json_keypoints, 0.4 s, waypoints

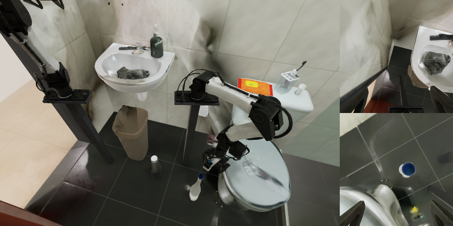R -216 -415 -304, -40 26 -88, 68 72 -9, 94. L 277 358 309, 45 0 -89, 0 -100 0, 94. Camera -578 -194 600, 63 1 -77, 2 -100 0
{"right": {"points": [-168.0, -446.4, -198.3, -254.8, -456.2, -298.4, -176.8, -373.7, -309.1]}, "left": {"points": [222.3, 358.8, 415.7, 276.7, 301.2, 309.1, 276.9, 415.2, 308.5]}}

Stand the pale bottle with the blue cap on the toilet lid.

{"right": {"points": [-163.7, -434.3, -204.4, -250.0, -433.9, -305.3, -172.0, -351.2, -307.6]}, "left": {"points": [222.3, 358.8, 415.8, 276.7, 301.2, 309.1, 276.9, 415.2, 308.6]}}
